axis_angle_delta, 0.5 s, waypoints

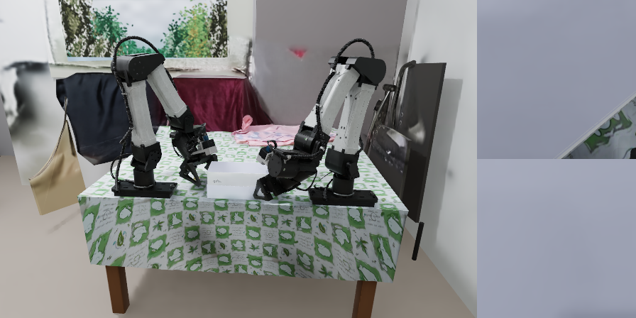R -7 -79 26, 51 57 -65, 75 -66 2, 86. L 57 114 31, -46 -61 -64, -81 59 2, 86. Camera -919 -71 440, 94 8 -32, 9 -100 0

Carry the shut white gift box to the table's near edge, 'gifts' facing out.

right position: -4.0 -4.7 10.3; rotation: -0.87 0.45 -0.21 3.4; gripper: 8.6
left position: 3.0 4.5 10.0; rotation: 0.96 -0.28 -0.04 3.6; gripper: 8.6
